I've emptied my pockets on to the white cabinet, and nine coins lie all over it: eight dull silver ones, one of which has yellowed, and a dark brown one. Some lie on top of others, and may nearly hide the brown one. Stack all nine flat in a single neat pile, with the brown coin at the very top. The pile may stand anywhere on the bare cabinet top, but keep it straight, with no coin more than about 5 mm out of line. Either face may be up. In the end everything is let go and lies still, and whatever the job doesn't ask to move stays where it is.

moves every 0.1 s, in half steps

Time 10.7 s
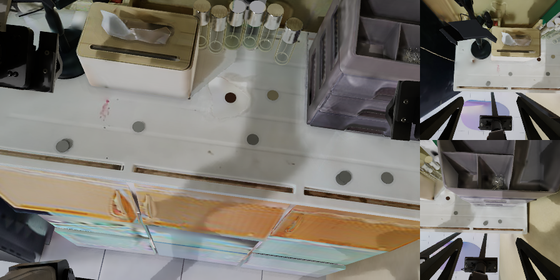C566 R576615314507588547599498490092 L446616329504588547600500491092

L528512507500504500460
L553524514502508499460
L549520514502508499468
L550516521506506499487
L554512525512506501494
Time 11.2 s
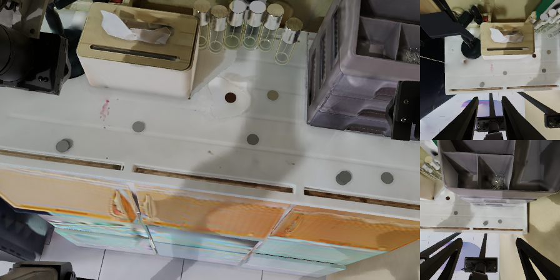C566 R576615314507588547599498490092 L455621330508590543599499484041

L567520528511510499500
L574520529513512498500
L571516533514510498500
L569518533513508498500
L571520537513510498500
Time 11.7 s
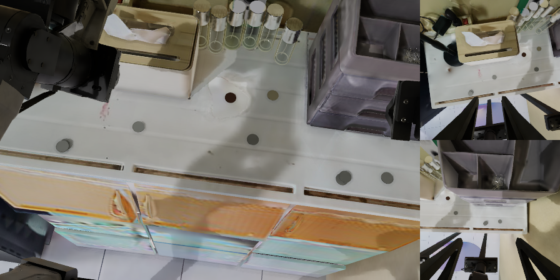C566 R576615314507588547599498490092 L470627333514589544596499472041

L574524540511510499500
L572528539511510499500
L576528539510510497500
L576528539510510497500
L576526539512510497500
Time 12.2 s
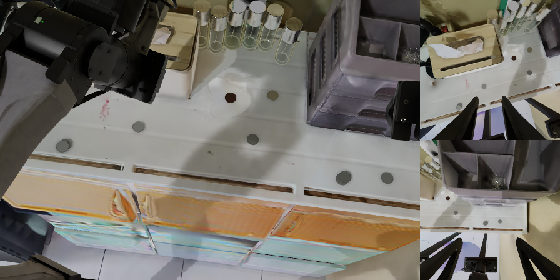C566 R576615314507588547599498490092 L485634337519588544593499462041

L578528538510512497500
L580528537510512497500
L578526538512512497500
L580528537512512497500
L582528536512512497500
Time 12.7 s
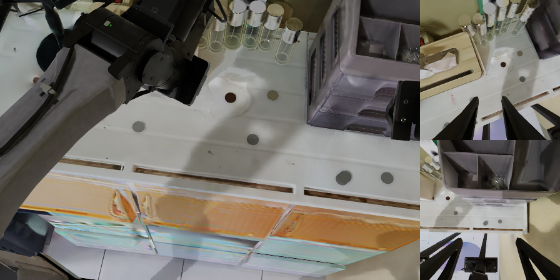C566 R576615314507588547599498490092 L500642341523587543588500453041

L579528535510512497500
L583526536509514496500
L588518536512516492500
L591510538514518491500
L599502539515522489500
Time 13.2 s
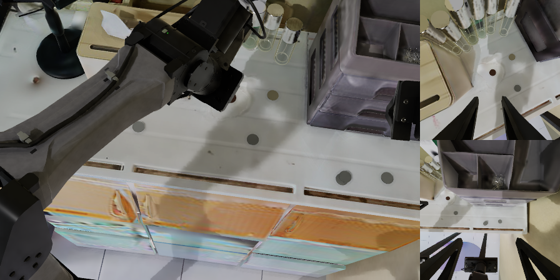C566 R576615314507588547599498490092 L514652344527588540583500445041

L603498539516524488500
L604502537515526489500
L606508531512526488500
L608512531512526488500
L602514529512524488500
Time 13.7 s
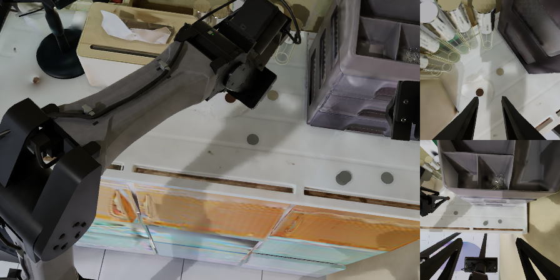C566 R576615314507588547599498490092 L529658349533586540577501436041

L577502521510520489500
L565504520508516489500
L554504521509512491500
L556510520509510491500
L552514515507510492500
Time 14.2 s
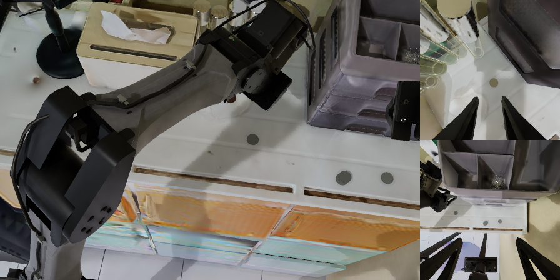C566 R576615314507588547599498490092 L537664352536585539573500432041

L544504512507508492500
L534500515508506494500
L527498514508504494500
L522502514506502495500
L519508511505500497500
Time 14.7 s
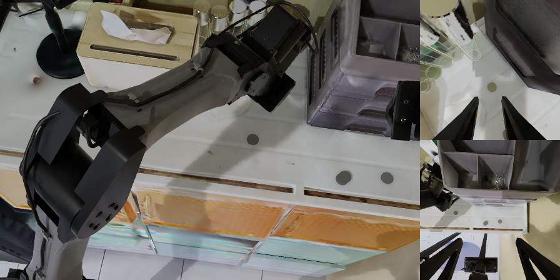C566 R576615314507588547599498490092 L539665353537584540573500432041

L516514510
L513518509504498500500
L512516507
L512514506
L511514504
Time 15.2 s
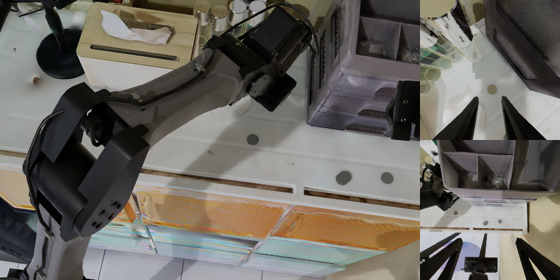C566 R576615314507588547599498490092 L539666353537584541573501432041

L509514505
L508514503
L508514503
L508514503
L508514503
L508514503
L508514503
L507514501
L504508500
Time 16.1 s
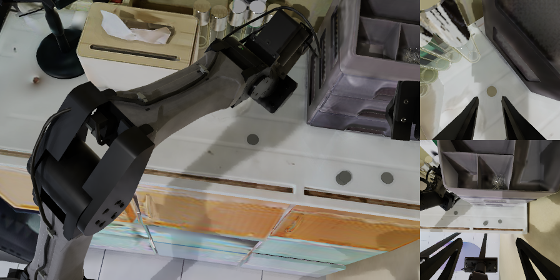C566 R576615314507588547599498490092 L540668353536584541573502432041

hold
L502498504
hold
L504510503
L505520502
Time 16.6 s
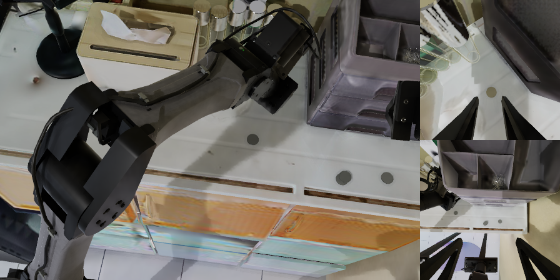C566 R576615314507588547599498490092 L540669354536583542573502432041

L505526502
L505524502
L506518504
L506508504
L506508504
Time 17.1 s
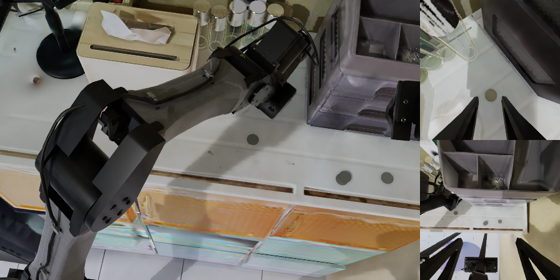C566 R576615314507588547599498490092 L541673354536584541573502432041

L506512504
L504514503
L503512501
L501504502
L504500503
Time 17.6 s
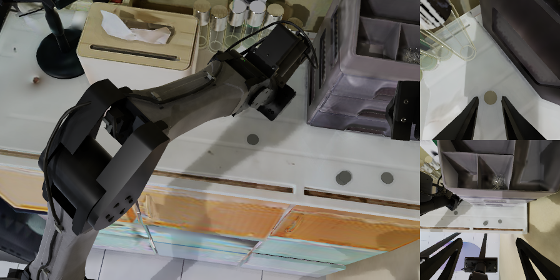C566 R576615314507588547599498490092 L541675354536584541573502432041

L504498503
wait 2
L503504501
L504508503
L504510503
L501510502
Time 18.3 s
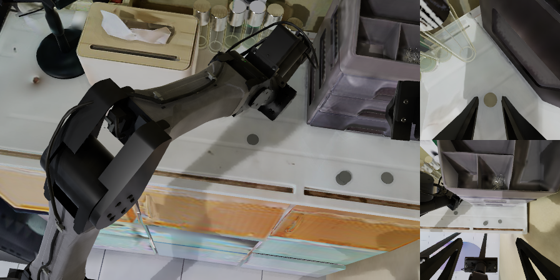C566 R576615314507588547599498490092 L542676354537583542573502432041

L500508500500500500475
L499508498498500501475
L499508498498500501487
L498508496498500501494
L498508496498500501494
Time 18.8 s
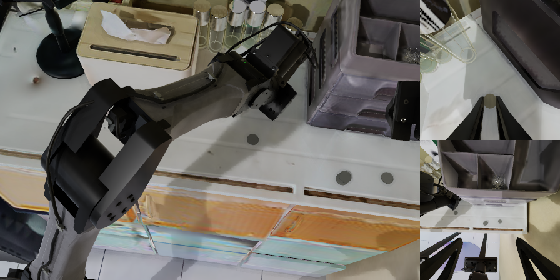C566 R576615314507588547599498490092 L542676355537583543574502432022

L498508496498500501494
R507524497500500500460 L497478493496502502504
R515546495500500500460 L494448492
R515548495503500501467 L493436490
R520538499511500499487 L485416474
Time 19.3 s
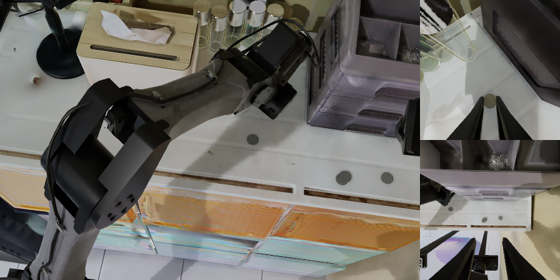C566 R578625312506591541599499489044 L541675354535584541574502432022

R520534504516498497493 L480400458499506498500
R520536504516496497500 L476390449501506497500
R520542506514496498500 L467392436505508496500
R524546508516496497500 L458414421501508497500
R522540509514496498500 L456442421498508501500
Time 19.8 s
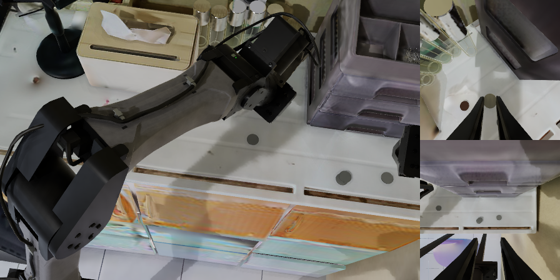C566 R582639309506591540599500487040 L537662345537583541572502430022

R522542509516494497500 L455454420498508501500
R524544513516494497500 L454460418499508498500
R520538510516494497500 L458464425499508498500
R520540515516496497500 L466478439499508498500
R522540518518496496500 L473494449499506498500
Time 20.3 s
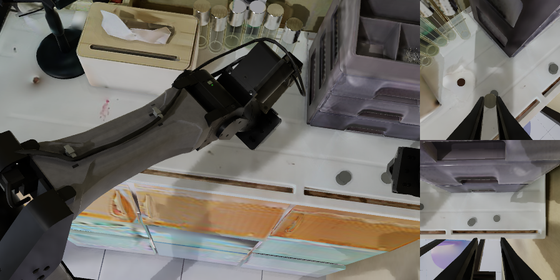C566 R586653308505591541599501486040 L530661332537585538569502428022

R521538516516496497500 L478508453
R519530517516496497500 L491508471499504498500
R516522524515494495500 L503496492504502494500
R513520523513494496500 L508490503505500493500
R510518522512494497500 L506496504504500494500
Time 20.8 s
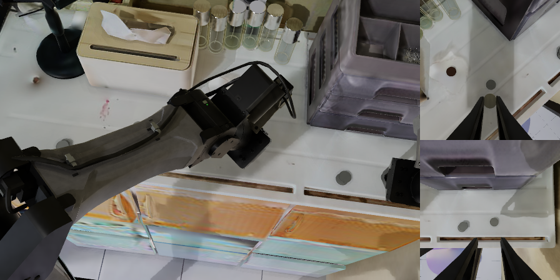C566 R588661308506590544599500487040 L527667327535587535568502426022

R511516519511496499500 L505498502
R508512516509496500500 L505500502501502497500
R505510515507498501500 L504498503
R505510515507496501500 L503496501
R504512513505498502500 L503492501
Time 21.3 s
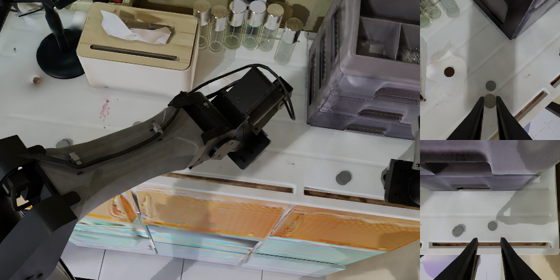C566 R589665309506589545599500487040 L527669327535587535568502426022

R502514514505498502500 L503490501
R502508513505498502500 L503490501
R501502511505498502500 L503490501
R501498511505498502500 L503490501
R500498509505498502500 L503490501
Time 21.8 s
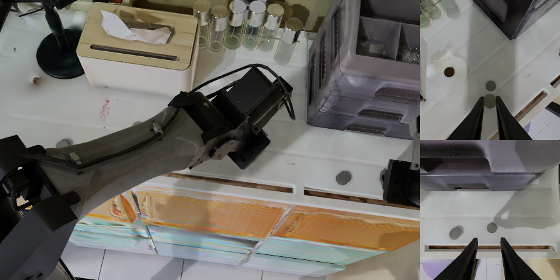C566 R590666310506589545599500487040 L527669327535587535568502426022

R499498507 L503490501
R499500507 L503490501
R499500507 L503490501
R499500507 L501490502
R499498507 L501490502
R499498507 L501490502
R499498507 L501490502
R498498505 L501490502
R499498507 L503490501
R498500505 L503490501
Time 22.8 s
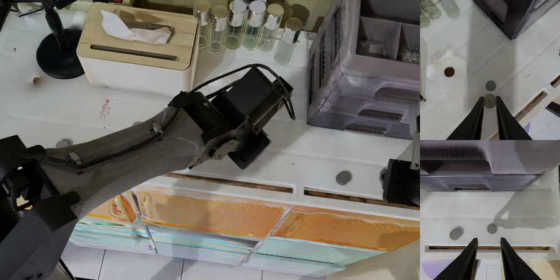C566 R590666310506589546599500487040 L527669327535587535568502426022

R500500504 L503492501
R500500504 L503492501
R500500504 L503490501
R500500504 L503492501
L503492501
L503492501
R500500504 L503492501
R499500503 L503492501
L503492501
L503492501
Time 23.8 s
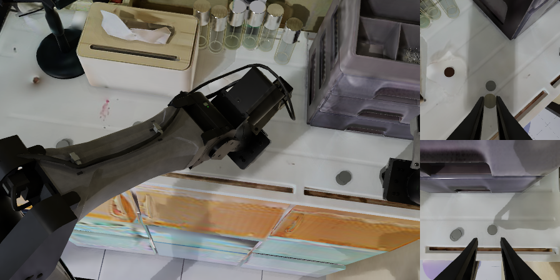C566 R590666311505588547599501487040 L527669327535587535568502426022

L503492501
R502512504 L510502506505500496500
R505520506 L514510511505500493500
R508526507 L519516516507500492500
R509522509 L515526513504500494500
R509516509 L511538508501500497500
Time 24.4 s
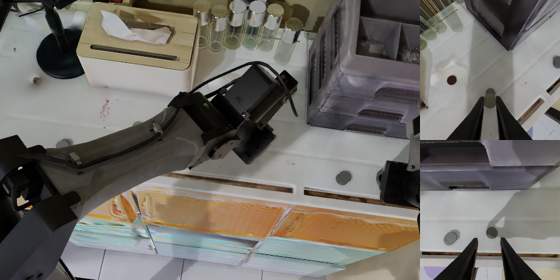C566 R590671311504589546599502487040 L531666330540583539568502426022

R507512510 L506548504500500500500
R506514508 L502556499
R506514508 L496560497495498504500
R503514507 L496560497495498507500
R503508507 L496552495495498507500
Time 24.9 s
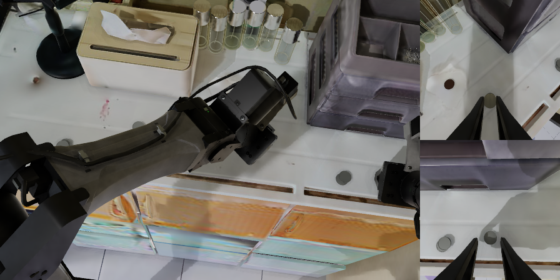C566 R591674312505588547599501488040 L532668331542581541568502426022

R503504505 L496548495495498507500
L493544495495498507500
L492544493495498507500
L492546493493498508500
L489546492493498508500
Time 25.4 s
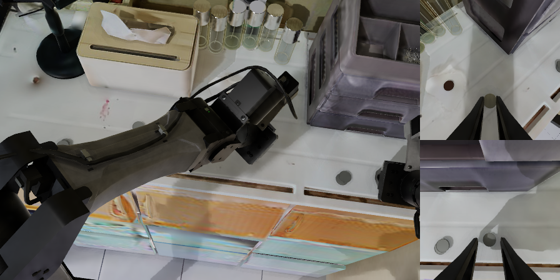C566 R591674313505588547599501488040 L532668331543581541568502426022

L489546492493498508500
L489546492493498508500
L489546492493498508500
L489546492493498508500
L492540493495498507500
L496524495
L500506500
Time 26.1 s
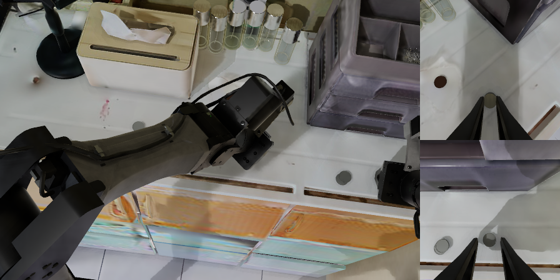C566 R591674313505588547599501488040 L531674330540583538567502426022

hold
hold
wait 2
R500504500 L501504497
R500510500 L499504498
R500510500 L499506498
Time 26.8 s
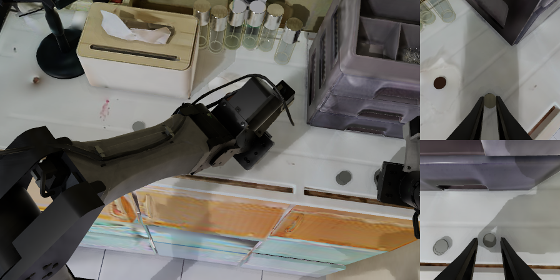C566 R591675313505588547599501488040 L531674330540583539567502426022

R500508500 L500504500
R499508498500500500475 L500504500498500501519
R498508496498500501475 L500502500498500501519
R497508495498500501487 L500502500498500501512
R499508494496500500493
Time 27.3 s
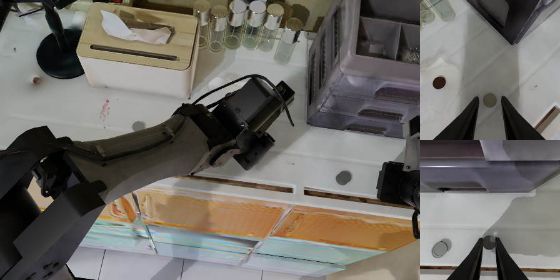C566 R591675314505587549599501488022 L531674330540583539567502426040

R499508494496500500493
R499508494496500500493
R493470490 L498480501
R489434487496496500490 L498460501
R459416484496490500490 L486440502500496500500
R434402487498484496490 L475422503502494499500
R408426488496482497504 L445422502502488499500
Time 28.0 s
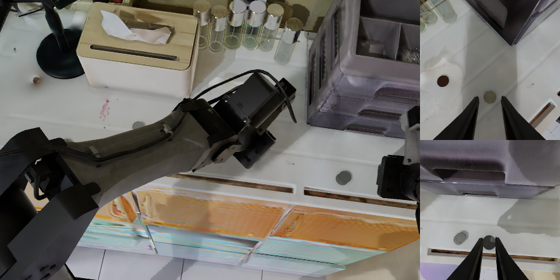C566 R585665314502587550600500496022 L530671329539584538568502426040

R405452488491484500500 L424422503501484497500
R427470486491492500490 L420434505501484497500
R435472493493496499490 L409460499500484500500
R436468500496496497490 L399484488497484504500
R440466504500498496504 L403494487495486504500
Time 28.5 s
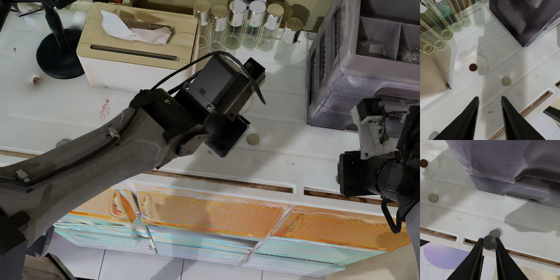C566 R566664314493589545599503511022 L516662331536582544575502434040

R443464510501498493500 L404486490496488502500
R442462514503500492490 L407482491498490501500
R449460518503502492490 L414484488498494501500
R449464522503502492490 L415488485499496498500
R446470526503504492504 L414490483499496498500
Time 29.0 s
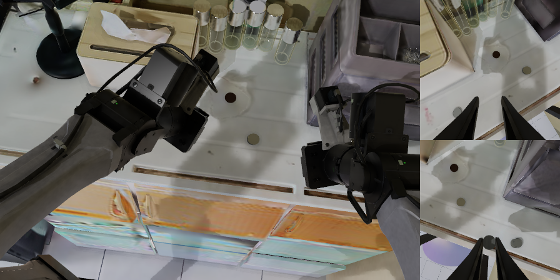C566 R550661317490589544598501521022 L499660333532582547582501443040

R450476526501504493500 L421492482
R448478531503502492490 L422494484499498498500
R448476540505502493490 L423500483499500498500
R447476543508502494490 L425504483499498498500
R458482547509504496504 L439514485
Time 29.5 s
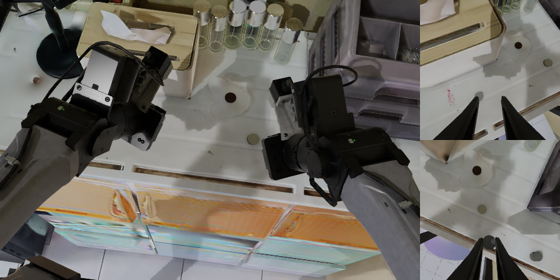C566 R537662319488591539596500529022 L484661333529582550586500450040

R471486547512506497500 L458518487500504500500
R479490548512506497490 L471522490
R481488544513506498490 L479512497504504498500
R486480540513506498504 L486502502505504497500
R494478534513504498500 L494502505506504499500
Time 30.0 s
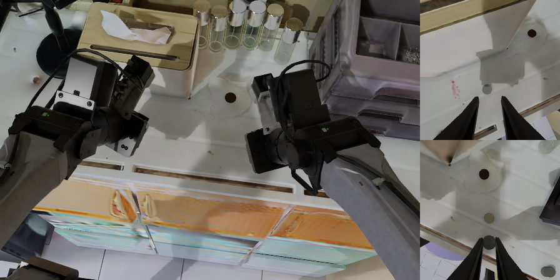C566 R531666323488592538595500531022 L476666332527584548588499452040

R499480529511504499490 L500504504506502499500
R501486526509504500490 L500510504
R500492524507502501490 L500514504503500501500
R501496521507502501504 L498516505502498504500
R500498518 L498512505
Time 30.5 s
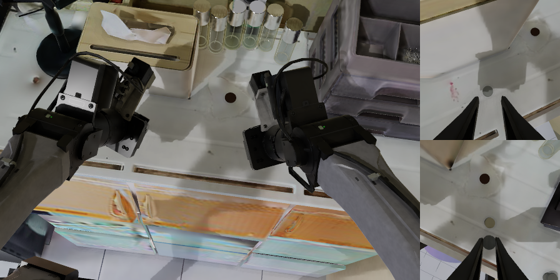C566 R530666325487591540595500531022 L476668333527583548588500452040

R502498513504500500490 L497508504
R503498510 L497502504
R504498505 L496500502
R504498505502502499504
R507498505
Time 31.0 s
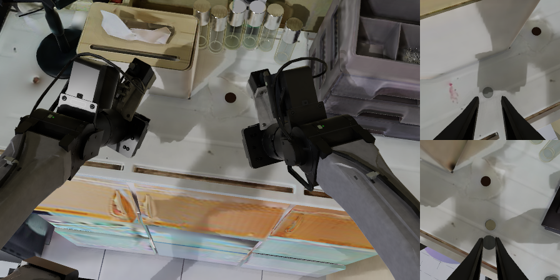C566 R530666326486590540595501532022 L477669333527583548588500452040

R507496505502502499490
R507498505
R507498505501502497504
R507498505
R507498505501502497490 L499496503
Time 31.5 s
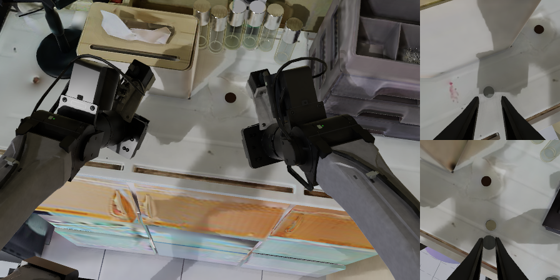C566 R530667326486590540595501532022 L476670333526584549588501452040

R507496505 L501494502
R507496505 L500496500
R507496505504502498504 L500496500
R507496505 L500496500
R502504514505502497490 L501502502
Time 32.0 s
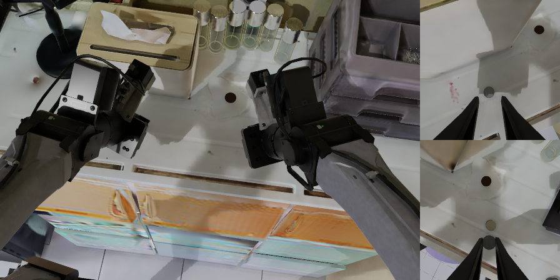C566 R530667326486590540595501532022 L476670333526583549588501452040

R500510522506502499490 L500508504
R499516525508502498490 L501512506
R498516523509502500504 L501514506
R498510523509502500500 L501516506
R496506524509502500490 L500514504
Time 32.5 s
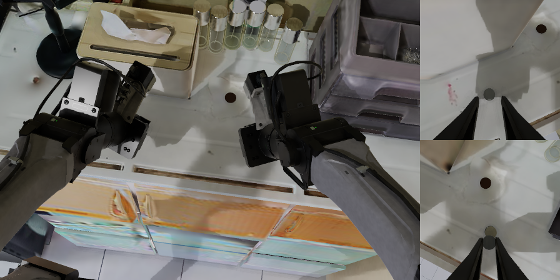C566 R529670329485589542595501532022 L476672334526583550588501452040

R497506521508502498490 L500516504
R501510515506502499490 L501518506
R503512512504502498504 L501520506
R505508511 L500514504
R503502510504502498490 L499508503
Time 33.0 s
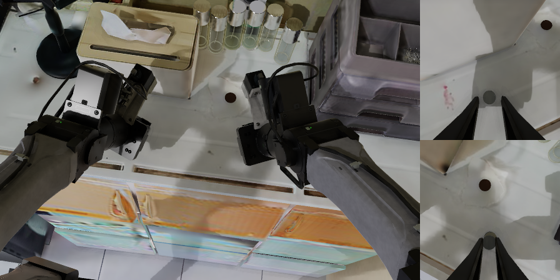C566 R528673330485589543595501532022 L476674334526583549588501452040

R502498508 L499502503
R503496505504502498504 L499504503
R503498505 L498504501
R504498505504502498490 L498504501
R504498505 L498504501
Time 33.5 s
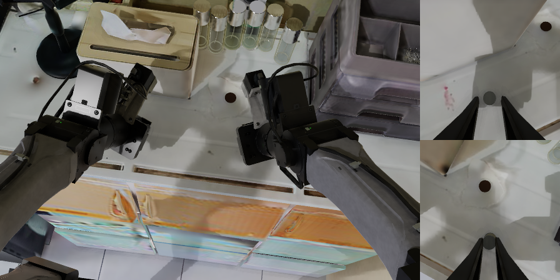C566 R528673330484588544595501532022 L476674335526583550588501452040

R505496506504502498504 L498504501
R503494507 L498504501
R503494507504502498490 L498504501
R503494505
R503494505
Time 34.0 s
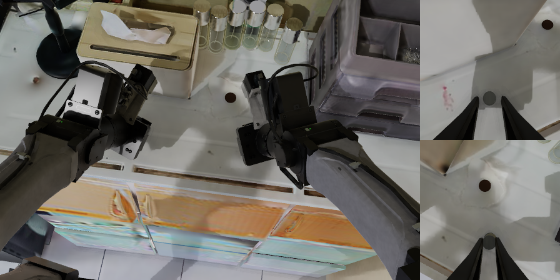C566 R528673330484588544595501532022 L476675335526583549588501452040

R503494505504502498504
R505494506
R505494506502502499490
R506494508
R503494507501502497504
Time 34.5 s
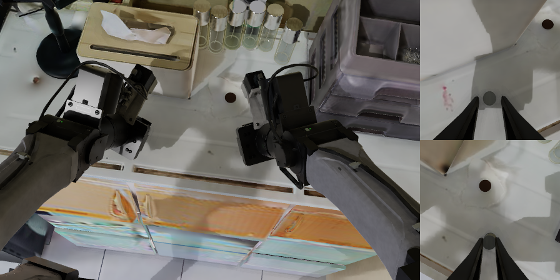C566 R528673330484588544595501532022 L476675335526583549588501452040

R503492507
R505492506503502496490
R504490509
R506492508503502496504
R506490508
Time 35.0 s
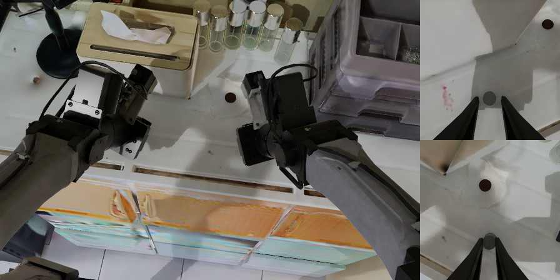C566 R528673330484589544595501532022 L476675335526583549588501452040

R506490508504502498490
R503490507
R503492507504502498504
R505490506
R503492507503502496490
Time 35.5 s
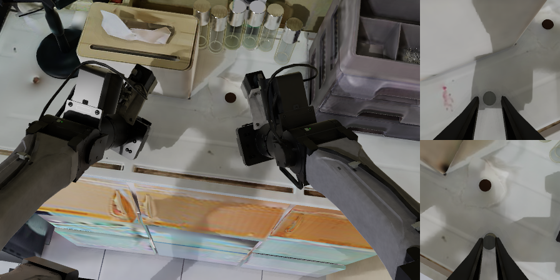C566 R528673330484589544595501532022 L476675335526583549588501452040

R503492507
R506490508504502498504
R506490508
R506490508504502498490
R506490508
